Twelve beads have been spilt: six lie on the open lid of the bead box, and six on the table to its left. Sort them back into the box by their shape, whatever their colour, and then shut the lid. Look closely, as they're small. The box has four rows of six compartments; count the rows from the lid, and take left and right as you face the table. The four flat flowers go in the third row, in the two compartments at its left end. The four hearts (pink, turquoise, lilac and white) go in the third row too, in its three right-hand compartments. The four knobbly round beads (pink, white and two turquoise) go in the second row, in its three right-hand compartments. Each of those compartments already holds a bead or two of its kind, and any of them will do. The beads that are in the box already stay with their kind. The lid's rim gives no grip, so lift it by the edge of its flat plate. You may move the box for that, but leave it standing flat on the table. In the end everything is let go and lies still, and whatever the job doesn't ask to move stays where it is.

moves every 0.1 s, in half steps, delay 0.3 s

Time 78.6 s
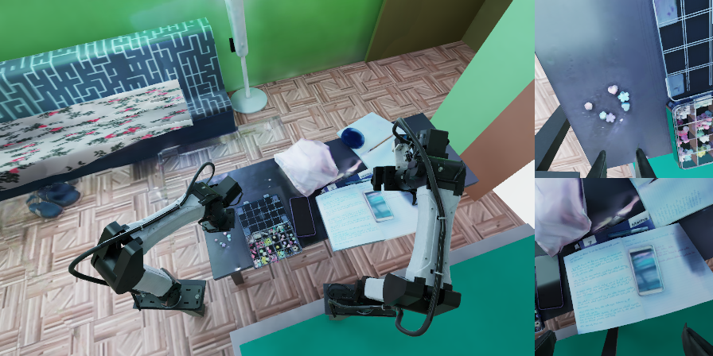C558 R586677352501588547600500498092 L459731338506600506600494508019

L470554484493492506500
L474552483491490506500
L480548484491488506500
L485546485493486506500
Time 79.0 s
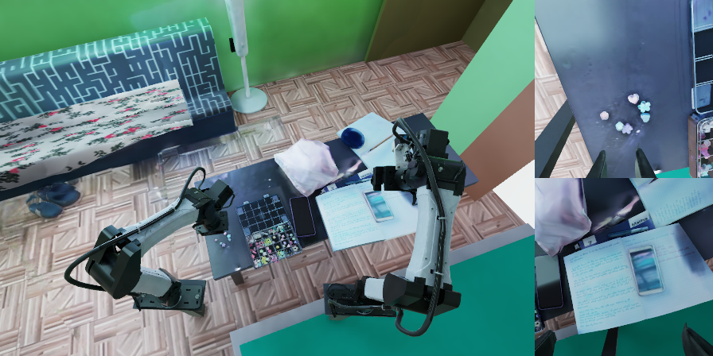C558 R586677352501588547600500498092 L453737338505600507599494513019

L487540484491488506500
L486538482491490506500
L487540484491490506500
L487544484489494508500
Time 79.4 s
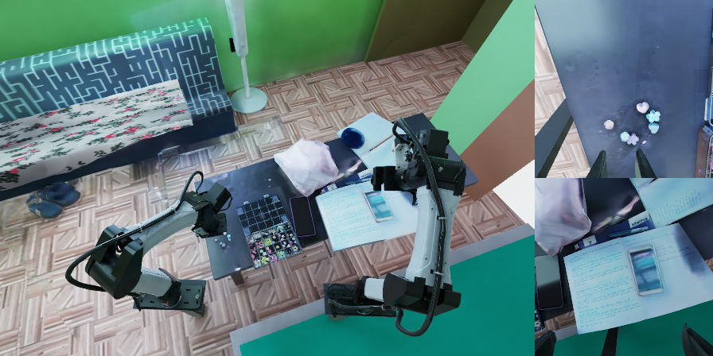C558 R586677352501588547600500498092 L452740338506600508598493518019

L486544482489496508500
L486544482489498508500
L484544481489498508500
L486540482489498508500
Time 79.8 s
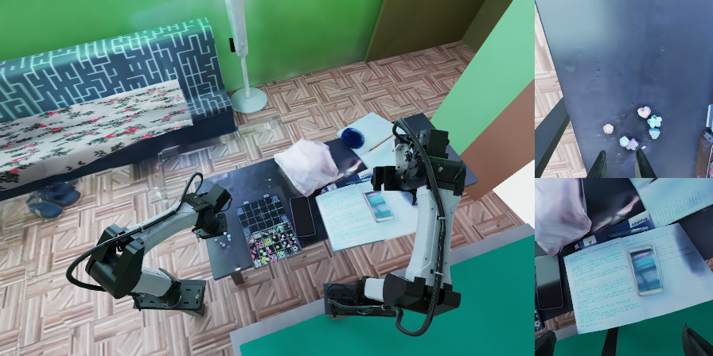C558 R586677352501588547600500498092 L452742338506599508597492521019

L486538480489498508500
L486534480489498508500
L486532480489498508500
L486532482489498508500
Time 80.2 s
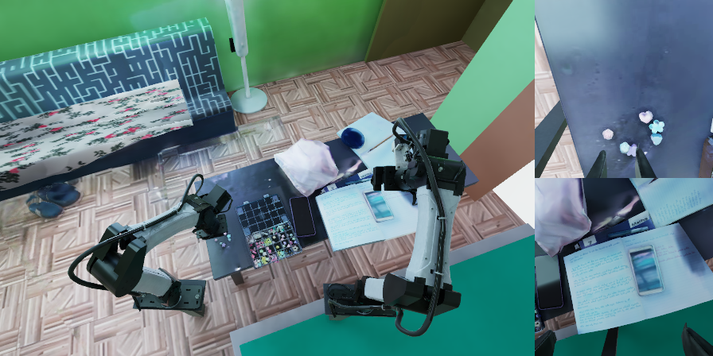C558 R586677352501588547600500498092 L452744338506599508597492522019

L486532482489498508500
L489524486491500506500
L493512493
L498506498
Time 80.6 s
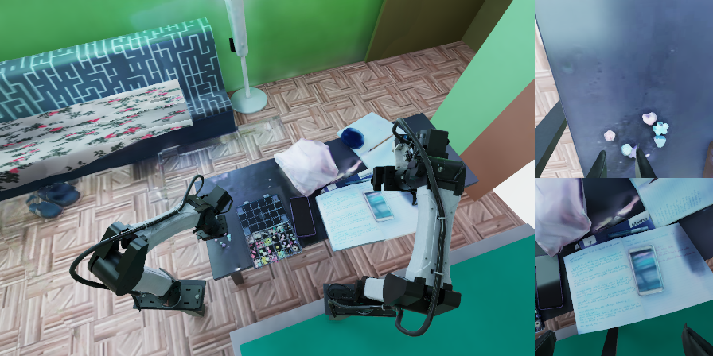C558 R586677352501588547600500498092 L451746337504600506597495523019

L498504498
hold
hold
hold
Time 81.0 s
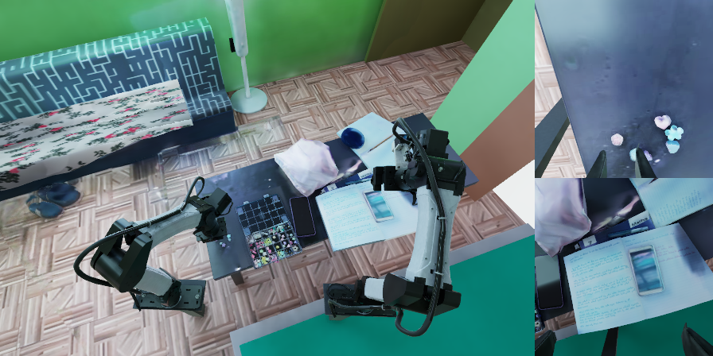C558 R586677352501588547600500498092 L450748336503600504597496523019

L498506498498500502500
L496514499496500503500
L496512499
L498512498496500503500
L500512500496502503500
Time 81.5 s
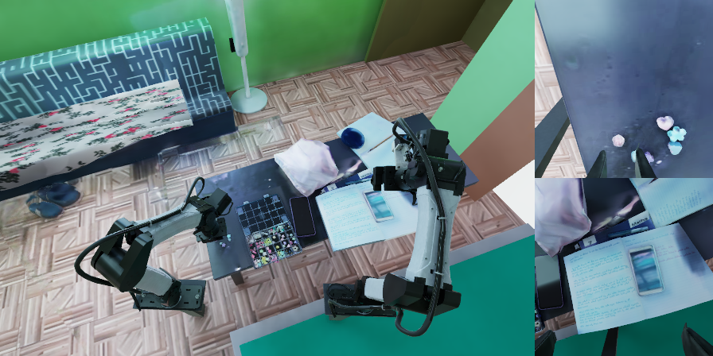C558 R586677352501588547600500498092 L450749336502600503597497523019

L500512500
L500512502496502503500
L500512502
L502510502
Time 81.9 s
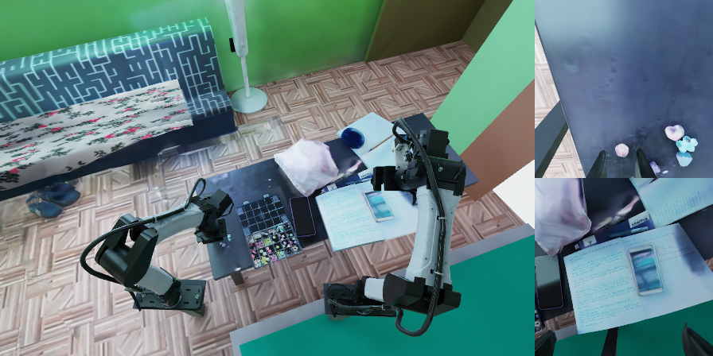C558 R586677352501588547600500498092 L450751335501600501597499524019

L502508502
L500508502
L500508502
L502508502
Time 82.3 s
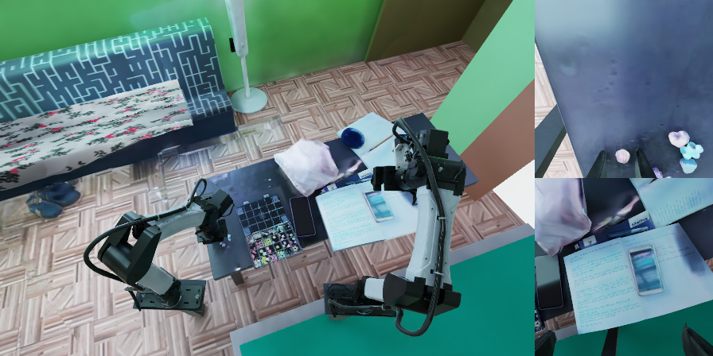C558 R586677352501588547600500498092 L449752335500600499597500524019

L502508502
L500508502
L500508502
L502508502
L502508502
L502508502
L500508502
L500508502
L502508502
L502508502498502502495
L500508502498502502495
L500508502498502502494
L498508502499502504494
L496508503499502504495
L494508501499502506495
L494508501499502506500
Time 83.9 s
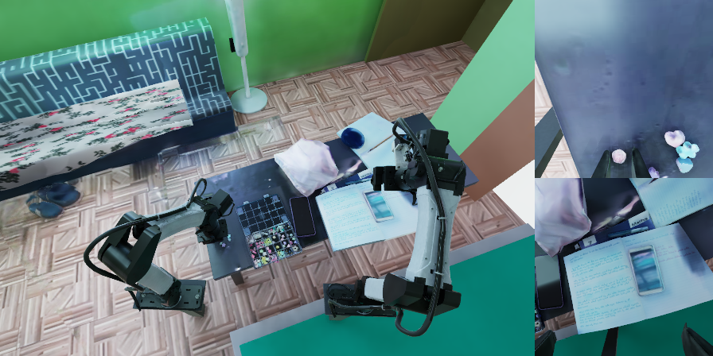C558 R586677352501588547600500498092 L450752336502600499597499524011

L494508499499502506500
L494508501499502506500
L494508501499502506500
L500484510508502498500
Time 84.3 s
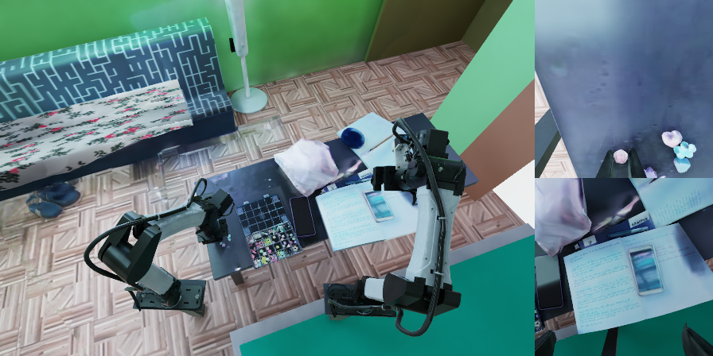C558 R586677352501588547600500498092 L451752336502600499597499524009

L506462519519502492500
L514442518517500492500
L519428514513498495500
L545432511508496498500
L577432517511494496500
L587438515509494494500
L587456509505490497500
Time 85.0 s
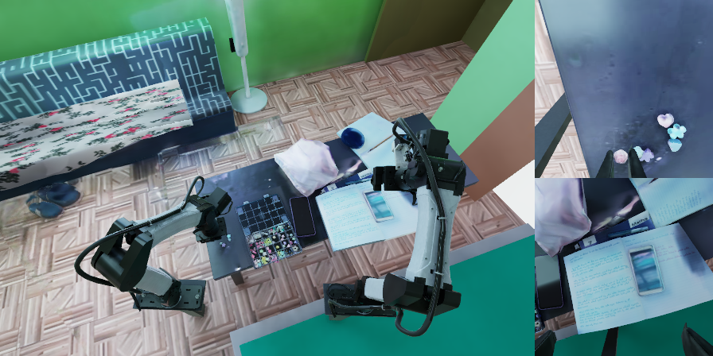C558 R586677352501588547600500498092 L451746336502600502597497524009

L591466504504488497500
L598470502504488497500
L572474504504490497500
L572478504504490497500
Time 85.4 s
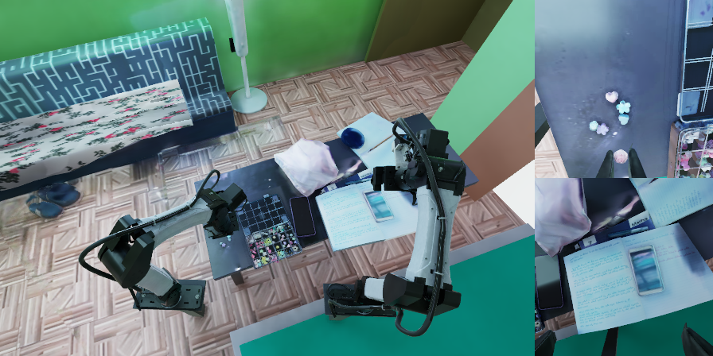C558 R586677352501588547600500498092 L464739337503600504597496525009

L580480500502490500500
L594480499504492497500
L595484497502490498500
L595486497502488498500
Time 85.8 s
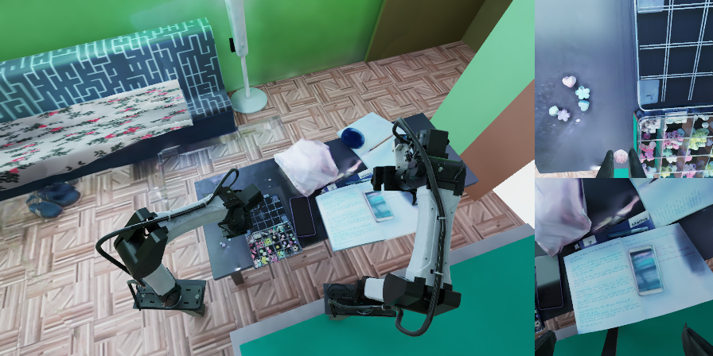C558 R586677352501588547600500498092 L476738337502600504596497529009

L573488497504490497500
L565492497502490498500
L565490497502488500500
L571494498502488498500
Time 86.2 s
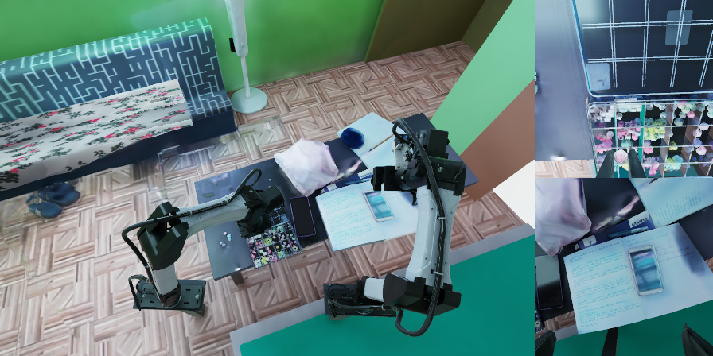C558 R586677352501588547600500498092 L487738336501600503595498532009

L566498493500490498500
L554500493500490498500
L550500494500490498500
L541502492498490498500
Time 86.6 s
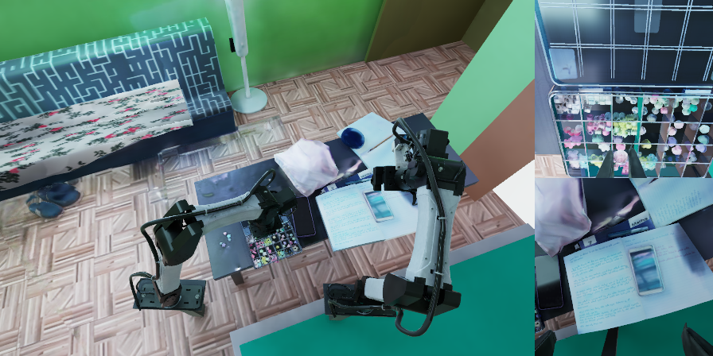C558 R586677352501588547600500498092 L496739336500600502593499537009

L537502490498490498500
L531498490498492498500
L527498491499494496500
L524498489499496496500
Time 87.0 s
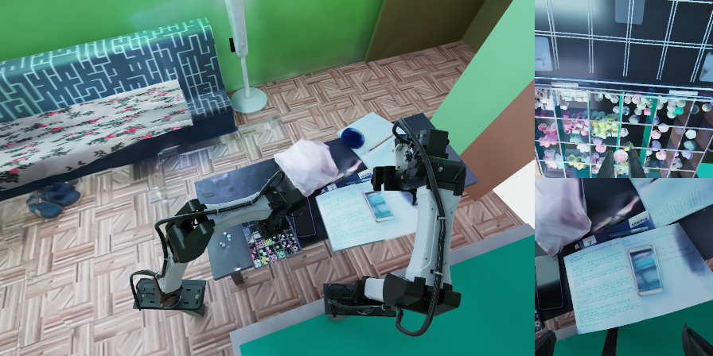C558 R586677352501588547600500498092 L501741337498600502591501542009

L522502489
L522506489
L522506489
L520508488
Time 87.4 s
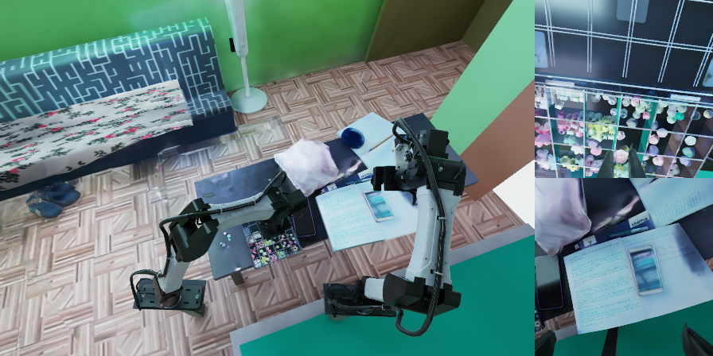C558 R586677352501588547600500498092 L501743337496600501589503546009

L518504486
L513502485
L511502483
L511502483
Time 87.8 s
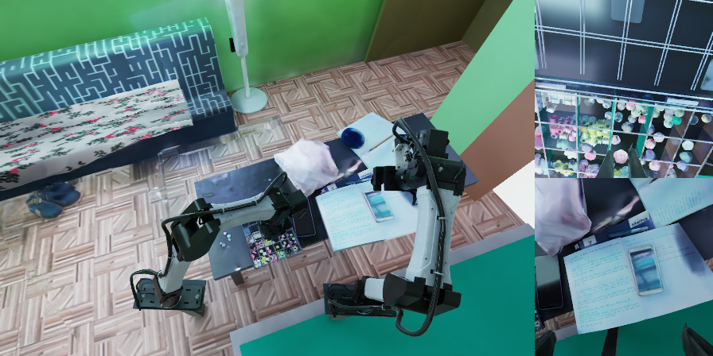C558 R586677352501588547600500498092 L502744337498600501589501546009

L511502483
L511502483
L509502486
L507502493
L505500497
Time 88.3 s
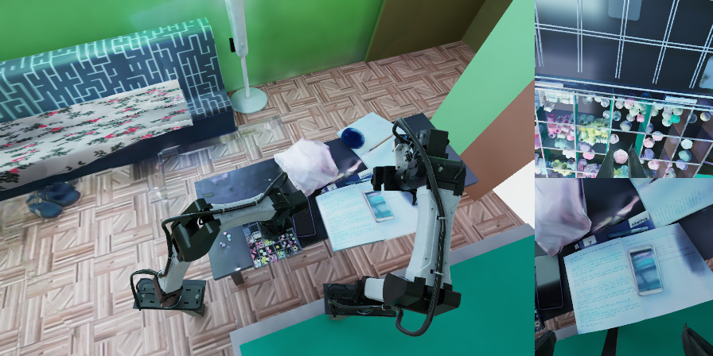C558 R586677352501588547600500498092 L503744337498600501589501546009

hold
L504498501
L504496501
L502496502
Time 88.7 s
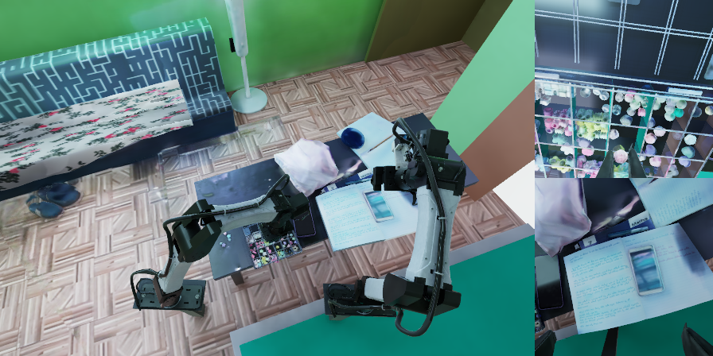C558 R586677352501588547600500498092 L503745335498600500589502545009

L502496502
L502496502
L502496502
L502496502
L502496502
L502498502500500498512
L502498502500500498512
L502498502500500498508
L502498502
L503498504
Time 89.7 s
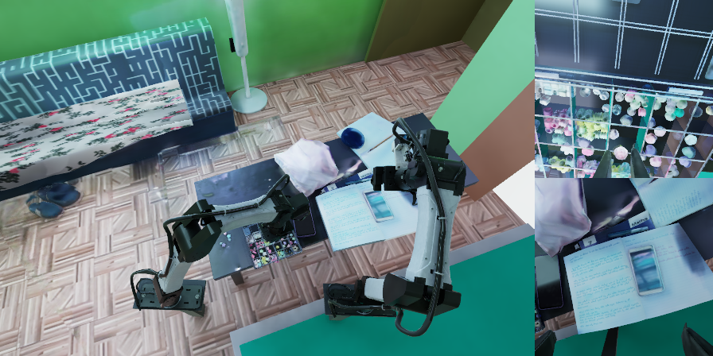C558 R586677352501588547600500498092 L503745335498600500589502545019

hold
L512476508505500493500
L519454512509500486500
L509438513507498486500
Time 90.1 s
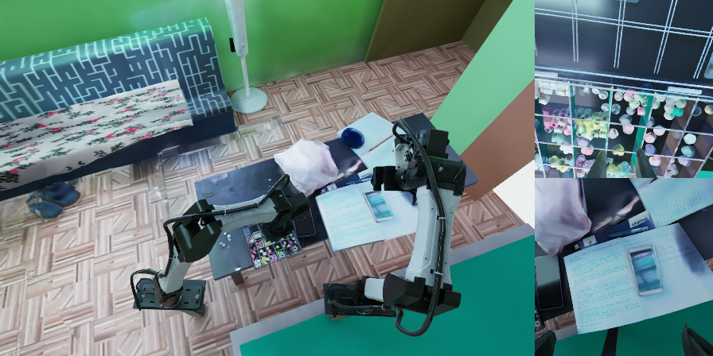C558 R586677352501588547600500498092 L504745335498600500589502545020

L492424510506498491500
L462424512504496491500
L438434515505494493500
L419450514504494497500
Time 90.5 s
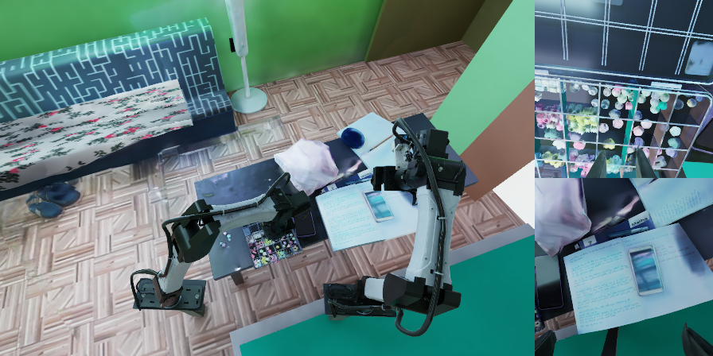C558 R586677352501588547600500498092 L505740336501600502589498545020

L402474512500494502500
L396490509499496504500
L392494510499496504500
L424494505
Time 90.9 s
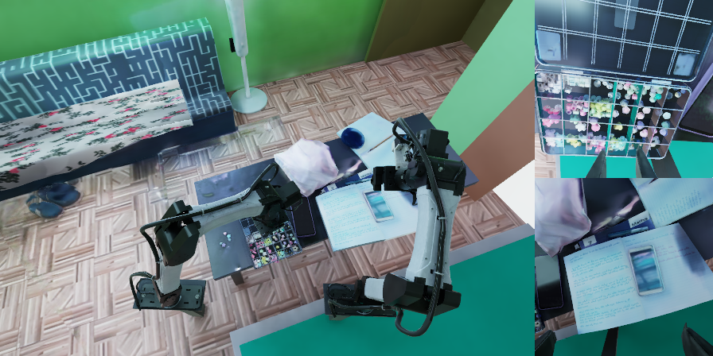C558 R586677352501588547600500498092 L498731338506600504587493549020

L427500505500500502500
L417508505500500502500
L403510505498498502500
L404514507500496502500
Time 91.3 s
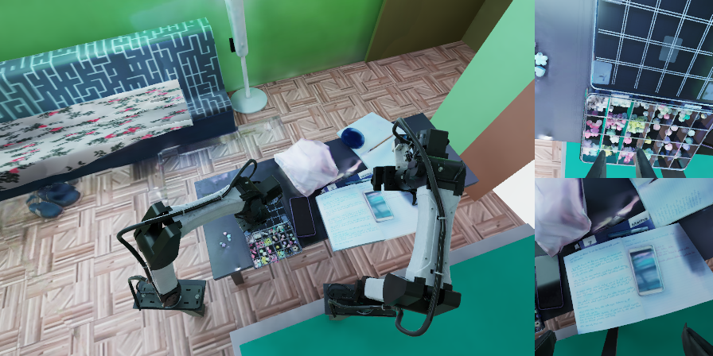C558 R586677352501588547600500498092 L485731340505600504586494551020

L405520505500496502500
L428518498
L438522496498500502500
L442528497498498502500
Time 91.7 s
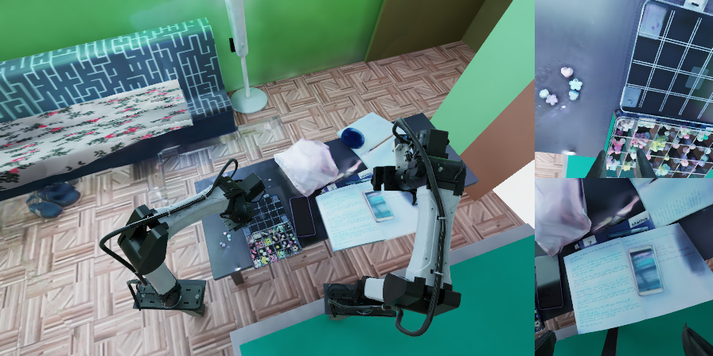C558 R586677352501588547600500498092 L472733342504600504583494556020

L440534496496496503500
L446534495498494502500
L458532492498494502500
L463530489498492502500
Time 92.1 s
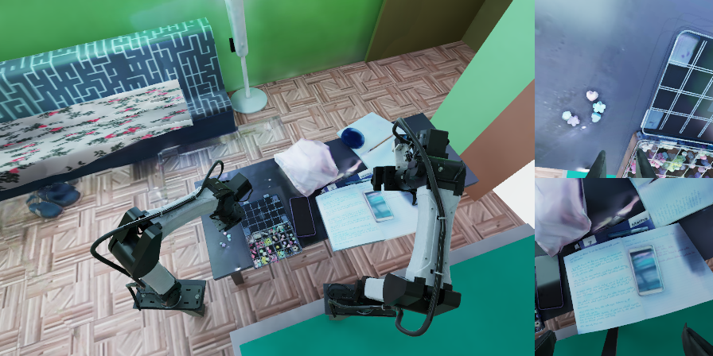C558 R586677352501588547600500498092 L464737343503600504581495558020

L469528490498492502500
L473526489497490505500
L475518489497492505500
L477520488497492505500
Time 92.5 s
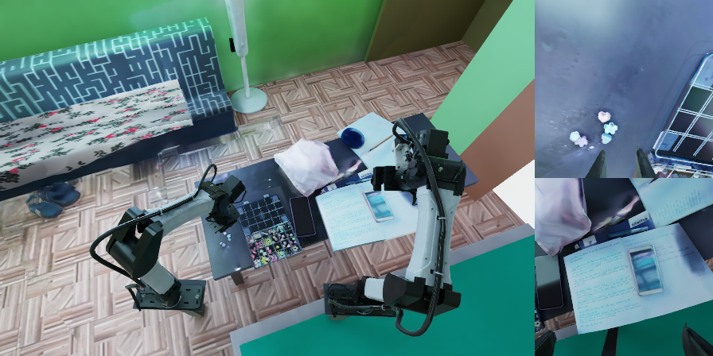C558 R586677352501588547600500498092 L461742344504600504579495560020

L477526488497492505500
L477528488497492505500
L475528487495492505500
L475528487493494507500
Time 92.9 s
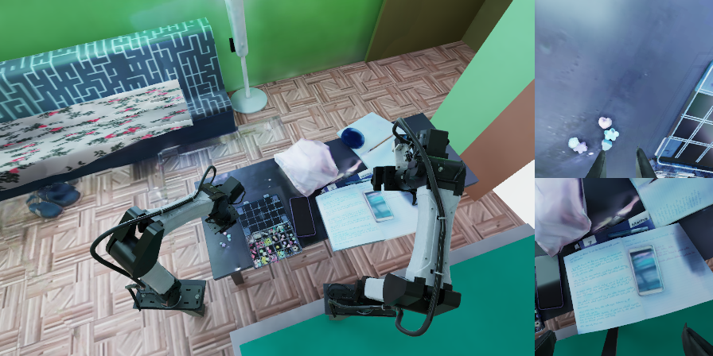C558 R586677352501588547600500498092 L461743344504600505579493562020

L475530487493494507500
L475528487495494507500
L474522485495496507500
L474518485495496507500
